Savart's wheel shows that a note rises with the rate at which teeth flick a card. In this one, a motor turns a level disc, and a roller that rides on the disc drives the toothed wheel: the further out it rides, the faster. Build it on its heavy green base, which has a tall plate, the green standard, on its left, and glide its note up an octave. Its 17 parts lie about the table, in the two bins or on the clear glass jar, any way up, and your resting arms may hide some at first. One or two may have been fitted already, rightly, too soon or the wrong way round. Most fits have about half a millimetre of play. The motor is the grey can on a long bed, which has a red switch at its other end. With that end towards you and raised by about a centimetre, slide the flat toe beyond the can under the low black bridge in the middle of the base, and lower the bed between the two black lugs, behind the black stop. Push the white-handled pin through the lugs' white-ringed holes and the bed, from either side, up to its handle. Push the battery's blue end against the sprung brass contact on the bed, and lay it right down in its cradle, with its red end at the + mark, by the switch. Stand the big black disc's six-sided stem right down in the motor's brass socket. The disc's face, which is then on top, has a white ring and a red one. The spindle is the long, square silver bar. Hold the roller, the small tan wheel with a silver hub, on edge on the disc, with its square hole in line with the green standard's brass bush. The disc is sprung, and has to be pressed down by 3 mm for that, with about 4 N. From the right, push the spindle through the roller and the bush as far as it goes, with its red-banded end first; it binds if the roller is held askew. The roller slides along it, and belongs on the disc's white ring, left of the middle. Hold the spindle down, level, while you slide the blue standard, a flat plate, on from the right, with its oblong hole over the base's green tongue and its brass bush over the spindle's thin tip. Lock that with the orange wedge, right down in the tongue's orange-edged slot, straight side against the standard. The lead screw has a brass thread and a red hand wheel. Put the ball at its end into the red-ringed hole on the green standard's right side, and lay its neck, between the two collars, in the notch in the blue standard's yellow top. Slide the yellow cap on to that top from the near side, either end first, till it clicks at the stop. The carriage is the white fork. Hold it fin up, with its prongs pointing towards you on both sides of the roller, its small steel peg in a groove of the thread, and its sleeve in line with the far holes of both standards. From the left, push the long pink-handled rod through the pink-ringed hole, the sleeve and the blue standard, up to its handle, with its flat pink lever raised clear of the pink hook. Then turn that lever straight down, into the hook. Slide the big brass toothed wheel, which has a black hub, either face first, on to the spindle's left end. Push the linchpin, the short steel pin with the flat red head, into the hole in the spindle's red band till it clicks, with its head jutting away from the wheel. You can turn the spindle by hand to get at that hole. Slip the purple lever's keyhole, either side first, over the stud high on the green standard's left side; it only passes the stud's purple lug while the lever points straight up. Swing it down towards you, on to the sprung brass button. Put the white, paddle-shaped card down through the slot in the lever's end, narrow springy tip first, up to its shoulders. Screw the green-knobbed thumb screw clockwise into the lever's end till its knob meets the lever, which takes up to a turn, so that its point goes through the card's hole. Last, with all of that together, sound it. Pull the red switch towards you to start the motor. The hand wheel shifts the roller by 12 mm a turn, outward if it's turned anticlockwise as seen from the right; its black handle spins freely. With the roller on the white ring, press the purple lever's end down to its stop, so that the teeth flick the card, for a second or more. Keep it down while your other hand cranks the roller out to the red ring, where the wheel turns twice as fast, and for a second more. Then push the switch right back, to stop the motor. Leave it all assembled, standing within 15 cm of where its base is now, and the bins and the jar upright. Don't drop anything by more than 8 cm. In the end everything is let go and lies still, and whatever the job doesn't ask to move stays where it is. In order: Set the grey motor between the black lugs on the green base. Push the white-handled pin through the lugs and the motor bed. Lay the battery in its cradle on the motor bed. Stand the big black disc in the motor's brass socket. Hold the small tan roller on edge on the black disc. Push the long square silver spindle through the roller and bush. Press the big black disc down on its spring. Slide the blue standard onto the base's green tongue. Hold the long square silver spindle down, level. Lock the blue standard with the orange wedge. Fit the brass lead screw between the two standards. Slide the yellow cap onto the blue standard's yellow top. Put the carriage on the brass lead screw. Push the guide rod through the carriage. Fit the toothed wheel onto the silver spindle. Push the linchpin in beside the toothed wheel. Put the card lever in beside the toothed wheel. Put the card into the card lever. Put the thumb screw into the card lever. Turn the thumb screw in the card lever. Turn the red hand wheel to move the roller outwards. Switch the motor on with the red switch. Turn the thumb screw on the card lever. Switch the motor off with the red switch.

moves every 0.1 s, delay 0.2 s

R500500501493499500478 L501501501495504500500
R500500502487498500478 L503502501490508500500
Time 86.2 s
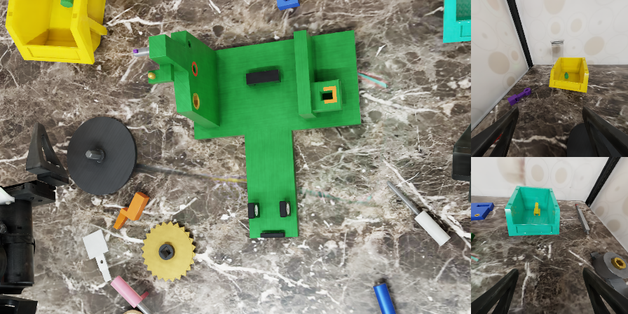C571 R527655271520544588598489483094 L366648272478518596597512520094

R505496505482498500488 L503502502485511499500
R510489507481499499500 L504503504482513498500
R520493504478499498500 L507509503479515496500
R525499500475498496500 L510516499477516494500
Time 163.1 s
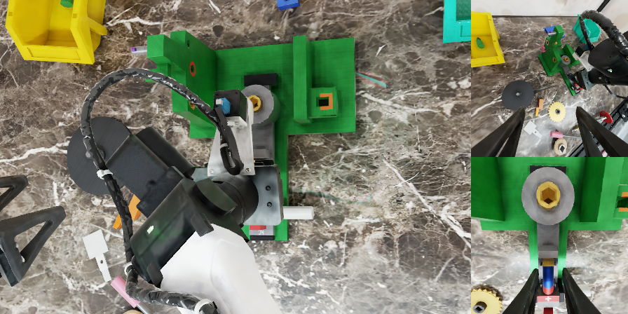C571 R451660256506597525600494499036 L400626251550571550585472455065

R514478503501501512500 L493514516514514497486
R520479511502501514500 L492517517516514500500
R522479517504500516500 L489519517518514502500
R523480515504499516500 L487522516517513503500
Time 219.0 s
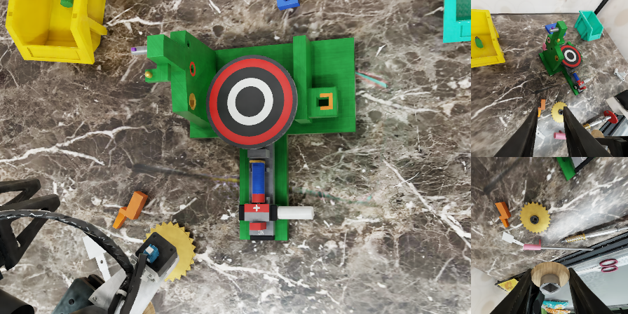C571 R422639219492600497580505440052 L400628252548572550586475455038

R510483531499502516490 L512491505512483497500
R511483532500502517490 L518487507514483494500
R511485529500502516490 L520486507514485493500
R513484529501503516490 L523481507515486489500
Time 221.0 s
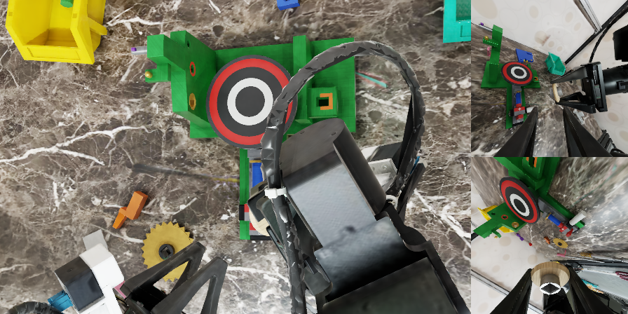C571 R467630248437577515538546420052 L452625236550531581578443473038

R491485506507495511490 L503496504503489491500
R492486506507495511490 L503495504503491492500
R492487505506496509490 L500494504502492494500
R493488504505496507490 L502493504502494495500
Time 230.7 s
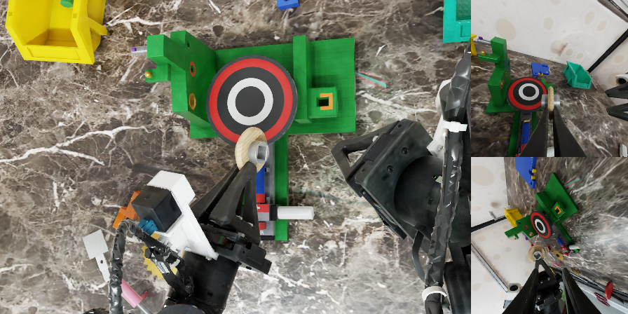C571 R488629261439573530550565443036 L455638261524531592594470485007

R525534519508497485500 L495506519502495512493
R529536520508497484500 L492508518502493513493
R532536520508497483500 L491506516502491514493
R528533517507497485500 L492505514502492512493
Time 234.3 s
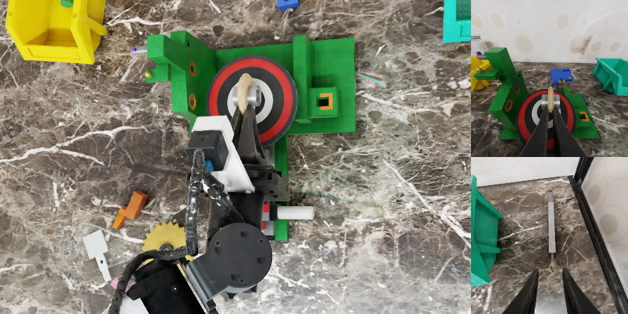C571 R563657294516572567598499478036 L452646276500527596600500500008

R502510506
R502509505
R502510504
R502510502
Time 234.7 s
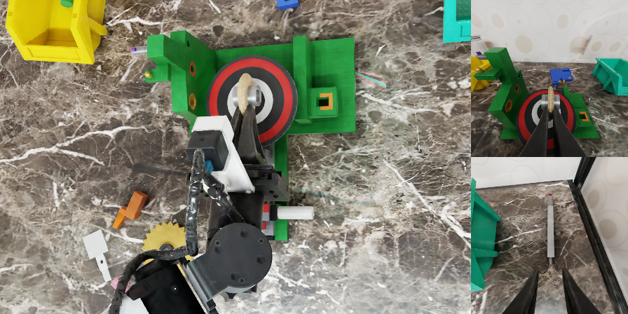C571 R563657296516571569598497479036 L452646276500527596600500500008

R501506501
hold
hold
hold
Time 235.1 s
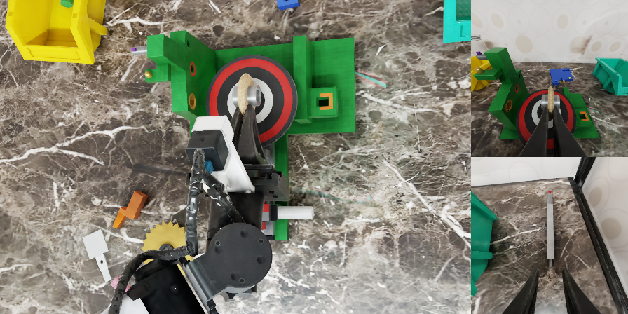C571 R564660296516571569598497479036 L452646276500527596600500500008

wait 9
R501506503
R502511508
R502514511
R502512514
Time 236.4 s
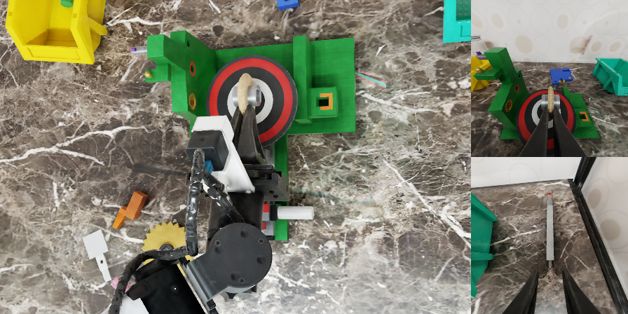C571 R564660297516571569598497479036 L452646276500527596600500500008

R502505515
R502497514
R503496513
R502498512
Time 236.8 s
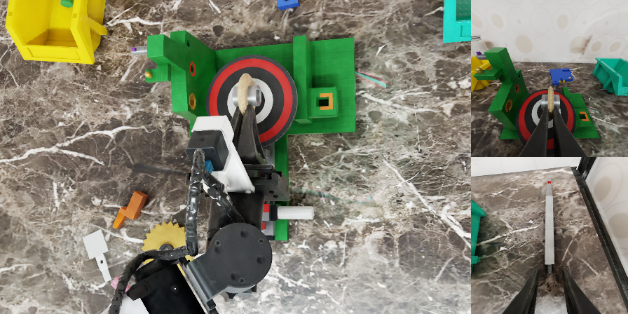C571 R565666299516573567598498479036 L452646276500527596600500500008

R502501513
R502503512
R502502511
R501499509
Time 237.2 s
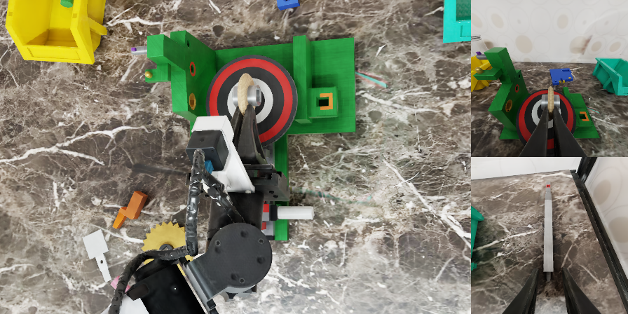C571 R565667300516572568598498479036 L452646276500527596600500500008

R501497508
R501496507
R501496507
R501496507
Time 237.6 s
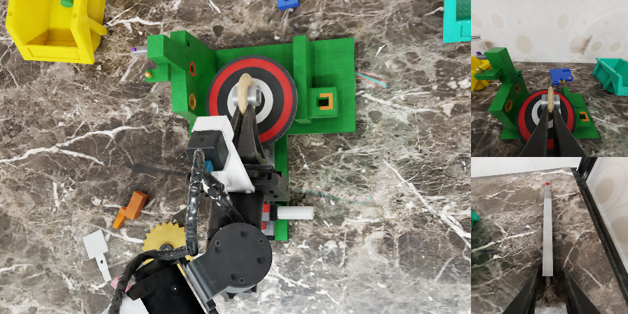C571 R566668301516572567598498479036 L452646276500527596600500500008

R501496506
R500497505
R499498503
R499500502
R498500501
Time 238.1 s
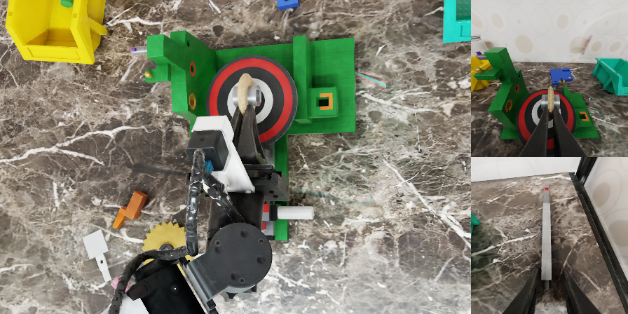C571 R566667302517571568598498478036 L452646276500527596600500500008

hold
hold
hold
hold
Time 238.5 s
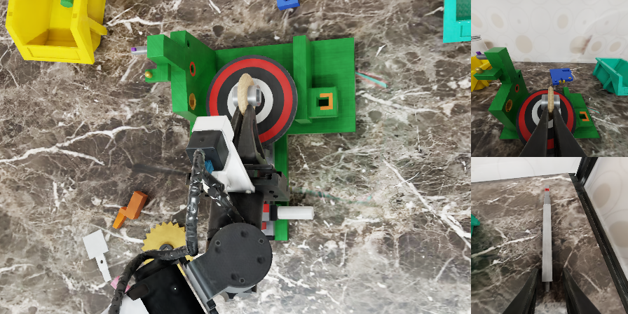C571 R566667303517571569598497478036 L452646276500527596600500500008

R500500500499500500464
R500500500499500500464
R500500500499500500484
R500500500499500500487
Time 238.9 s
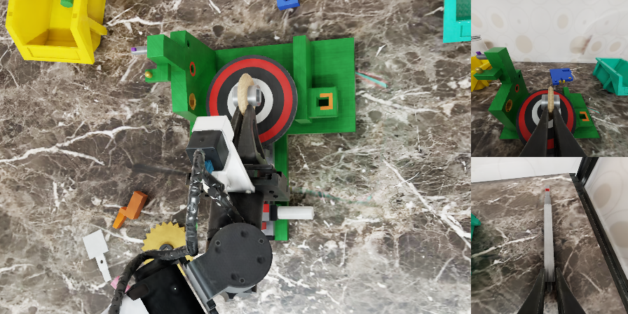C571 R566667303517571569598497478014 L452646276500527596600500500008

R500501499500500500487
R500501500500500500487
R500501500
hold
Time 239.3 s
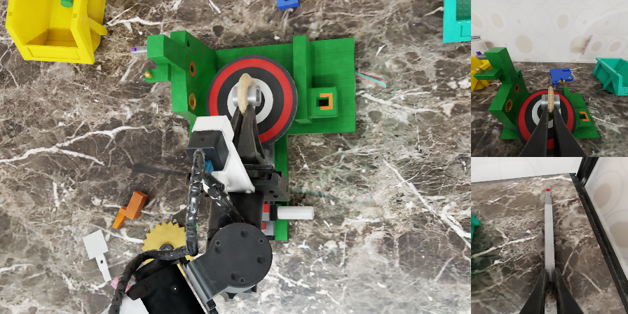C571 R566667303517571568598497479014 L452646276500527596600500500008

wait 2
R500492499 L499501500498499500493
R500483499 L498502500496499500493
R500475499 L498501500496499500493
R500467499 L499498501
R498453500501495498490 L500496501
R496441501503490495490 L502495501500500497493
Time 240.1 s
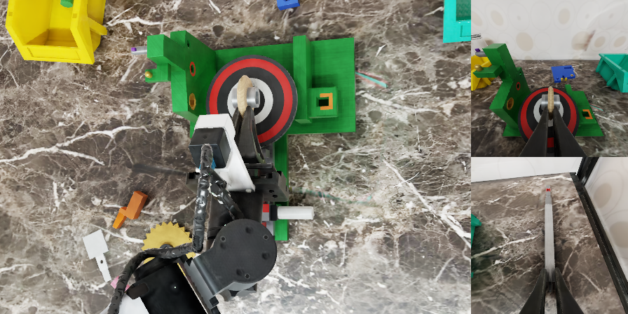C571 R566666303516573567598498479014 L451648275498530595600504501008

R495439503505489494490 L502493501501500496493
R489436505507484493490 L503493501501501497493
R483437504506480493490 L502494500
R475442501504476493490 L502494500
